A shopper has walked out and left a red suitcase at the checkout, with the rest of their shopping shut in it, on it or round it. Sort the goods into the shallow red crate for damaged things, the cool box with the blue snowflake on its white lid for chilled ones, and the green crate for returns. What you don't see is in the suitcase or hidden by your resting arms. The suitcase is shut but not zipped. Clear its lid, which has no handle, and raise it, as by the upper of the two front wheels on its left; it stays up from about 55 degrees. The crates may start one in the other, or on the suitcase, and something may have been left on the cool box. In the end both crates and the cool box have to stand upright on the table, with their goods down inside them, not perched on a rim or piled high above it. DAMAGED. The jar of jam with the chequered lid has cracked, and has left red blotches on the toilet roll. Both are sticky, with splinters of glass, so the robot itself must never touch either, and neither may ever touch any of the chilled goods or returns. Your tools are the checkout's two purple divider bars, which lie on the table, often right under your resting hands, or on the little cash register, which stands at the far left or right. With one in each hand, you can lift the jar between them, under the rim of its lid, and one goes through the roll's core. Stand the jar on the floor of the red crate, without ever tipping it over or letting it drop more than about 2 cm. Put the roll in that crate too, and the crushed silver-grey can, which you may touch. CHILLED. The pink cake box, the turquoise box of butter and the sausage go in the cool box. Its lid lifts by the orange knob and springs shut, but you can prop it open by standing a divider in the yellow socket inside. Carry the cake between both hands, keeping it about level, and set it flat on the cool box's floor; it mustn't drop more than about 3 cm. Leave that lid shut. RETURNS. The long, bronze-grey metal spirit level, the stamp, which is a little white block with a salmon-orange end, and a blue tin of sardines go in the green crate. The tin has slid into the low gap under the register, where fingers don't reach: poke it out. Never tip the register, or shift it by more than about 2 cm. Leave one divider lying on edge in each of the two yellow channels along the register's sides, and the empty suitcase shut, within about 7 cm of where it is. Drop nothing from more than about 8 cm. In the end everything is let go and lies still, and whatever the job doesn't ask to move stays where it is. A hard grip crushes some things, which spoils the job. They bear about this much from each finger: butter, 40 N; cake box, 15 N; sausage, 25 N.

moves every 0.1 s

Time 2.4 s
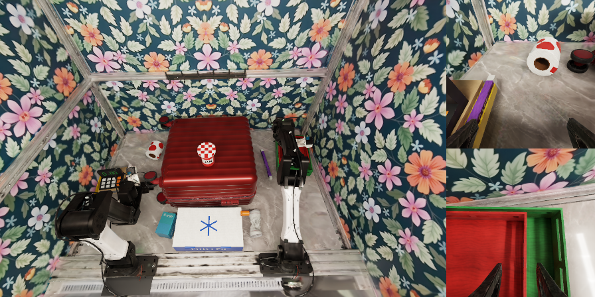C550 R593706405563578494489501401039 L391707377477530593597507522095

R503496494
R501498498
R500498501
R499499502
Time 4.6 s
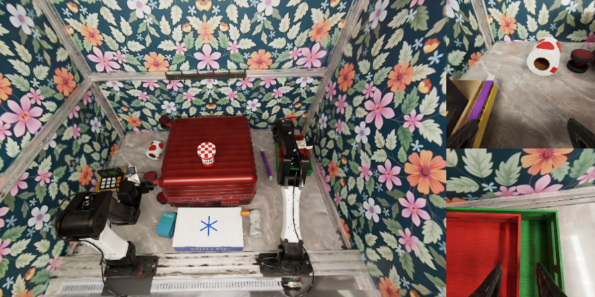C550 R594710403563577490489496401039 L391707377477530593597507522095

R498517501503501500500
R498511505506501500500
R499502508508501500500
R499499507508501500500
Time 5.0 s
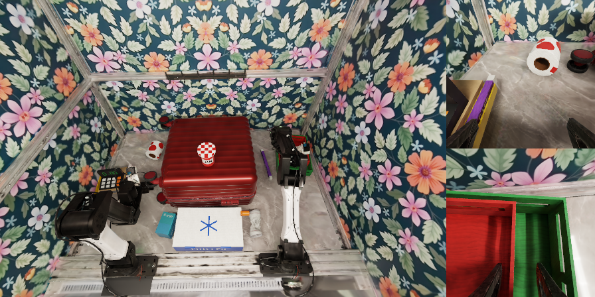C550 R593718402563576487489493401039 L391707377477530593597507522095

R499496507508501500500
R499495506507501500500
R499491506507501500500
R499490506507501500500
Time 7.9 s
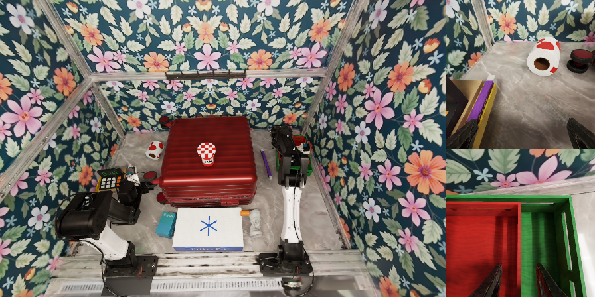C550 R593717404563577492488500401039 L391707377477530593597507522095

R500503499499500500461
R500503499499500500461
R500503499499500500484
R500503499
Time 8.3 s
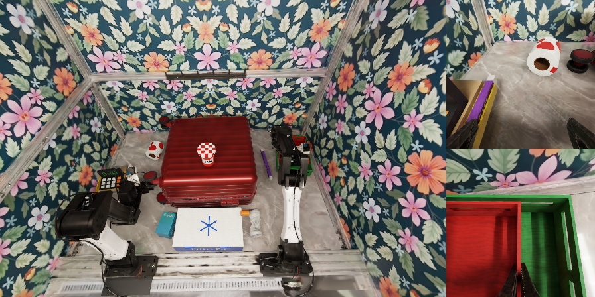C550 R593717404563577492488500401004 L391707377477530593597507522095

R500502499
R500502499
R500502500
R500502499
R500497499501500500497
R500491499502500500497
R500475499505500498497
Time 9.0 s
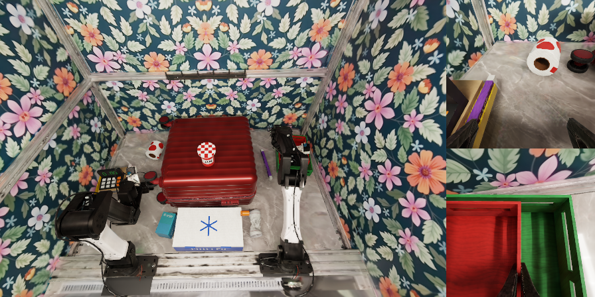C550 R593717404563577492488500401004 L391707377477530593597507522095

R500460499509500497497
R500443499512500496497
R501427501516500495497
R493412503522497497497
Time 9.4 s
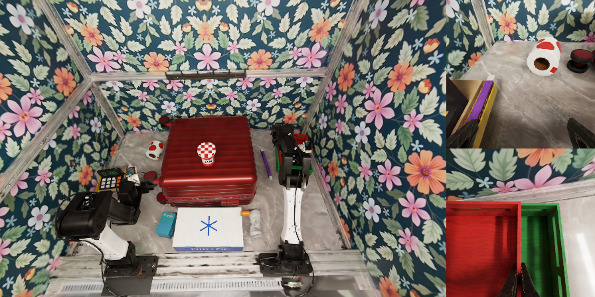C550 R593710402564577495488504401004 L391707377477530593597507522095

R485405499525494498497
R473404492528489501497
R463406491532484503497
R458412484534481505497
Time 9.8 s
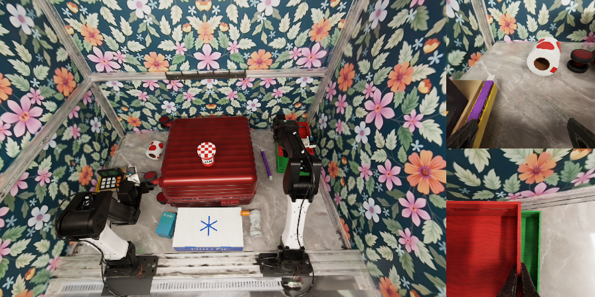C550 R586687394561578515497521402004 L391707377477530593597507522095

R458416481537479505497
R459424475539478505497
R459429471541476505497
R456437470541474505497
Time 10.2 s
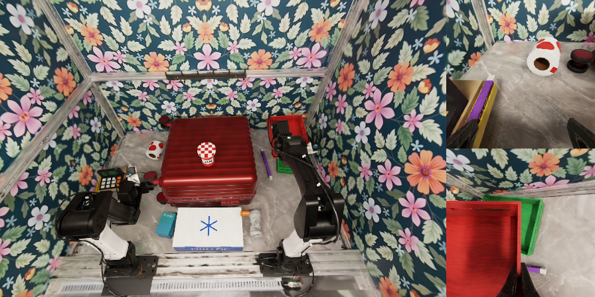C550 R574672378550573547515546412004 L391707377477530593597507522095

R452440471541473505497
R444441480538473505497
R438440487535473504497
R432438493530473504497
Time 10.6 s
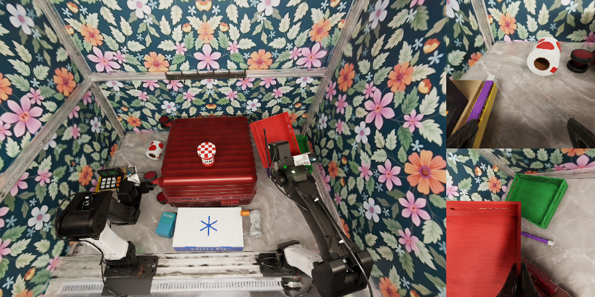C550 R557662366529560575535566434004 L391707377477530593597507522095

R430440491526475505497
R433439484523476506497
R437436477523478507497
R446429468523479510497
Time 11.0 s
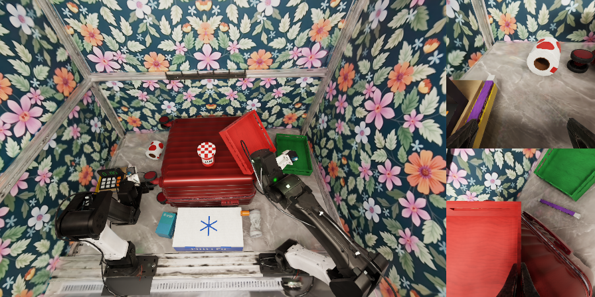C550 R533654359501552585552572455004 L391707377477530593597507522095

R452427460522480512497
R460428453521480514497
R465432449519479516497
R473435444516478518497
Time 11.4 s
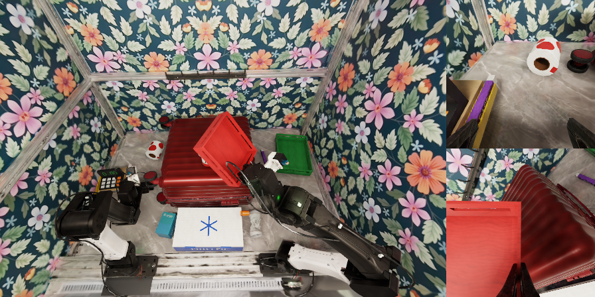C550 R516640342472541587558579481004 L391707377477530593597507522095

R480435441514478520497
R489440442511477520497
R497448445508478519497
R498470458504483512497
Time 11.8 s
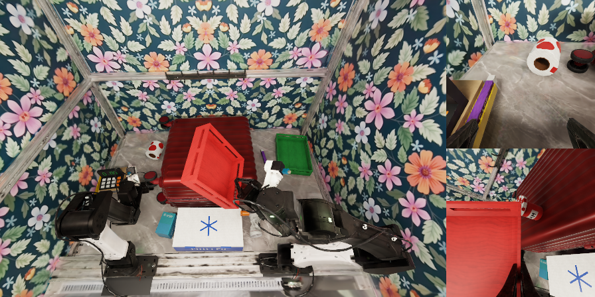C550 R509629322441531575552585505004 L391707377477530593597507522095

R494488468502487505497
R487517484500494493497
R482538493500498485497
R484556499499501478497
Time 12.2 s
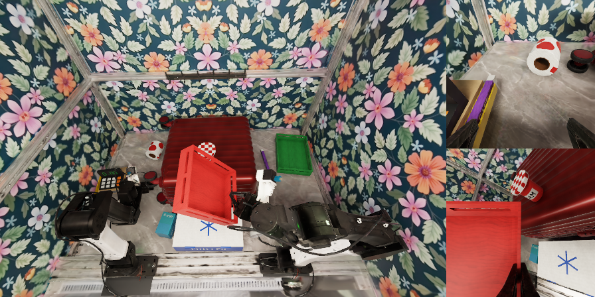C550 R504638315440541569565576511004 L391707377477530593597507522095

R487566499498501474497
R496566499496502474497
R502565499495502474497
R511566499494503473497
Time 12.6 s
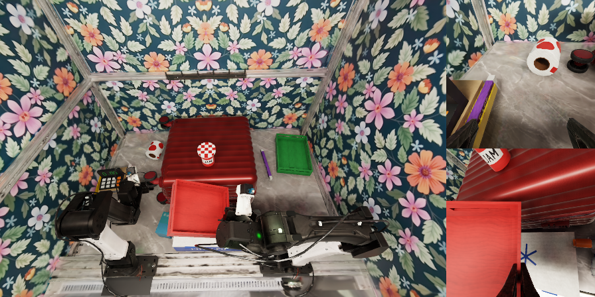C550 R502664315463564567590542510004 L391707377477530593597507522095

R519565500494504472497
R529563500494505471497
R536562499494505469497
R528553499496505480497
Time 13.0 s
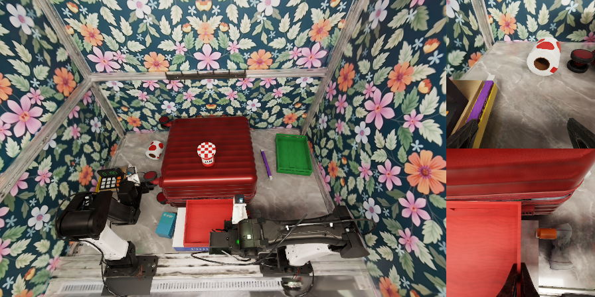C550 R511686314494576565600503505004 L391707377477530593597507522095

R517545499498504490497
R505529500499503501497
R496517501500502507497
R493507502500502508497
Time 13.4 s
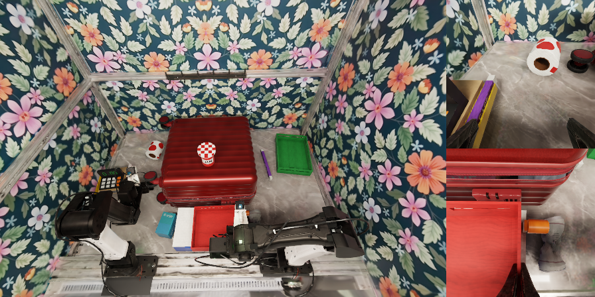C550 R514696314501577564600496503004 L391707377477530593597507522095

R496505502500501506497
R498503501500501504497
R500502501500501503497
hold
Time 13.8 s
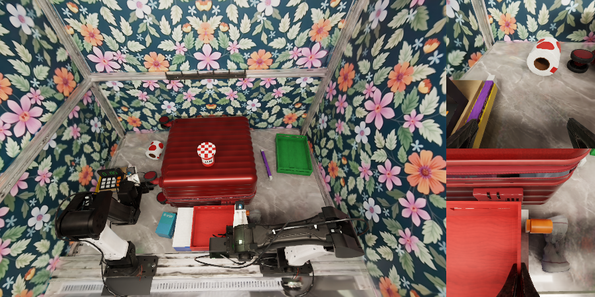C550 R513697314501577564600497503004 L391707377477530593597507522095

hold
hold
hold
hold
